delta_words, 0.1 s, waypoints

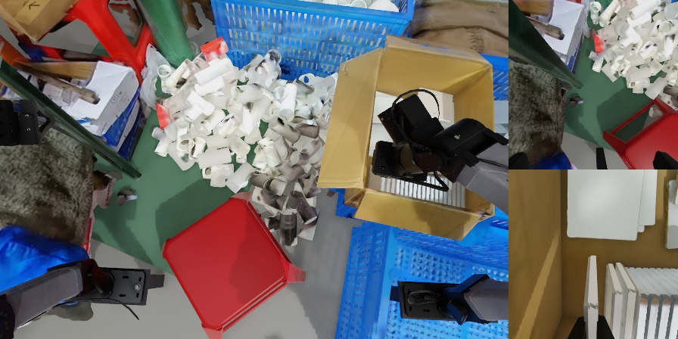R 276 673 225, 1 97 23, 98 3 -18, 9. L -410 483 249, 2 87 50, 100 -1 -3, 92. Camera 794, -2 95 31, 100 2 0

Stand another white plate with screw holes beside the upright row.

R right 6 down 13 near 5 tipnear 2 tipright 1 close 9 L right 0
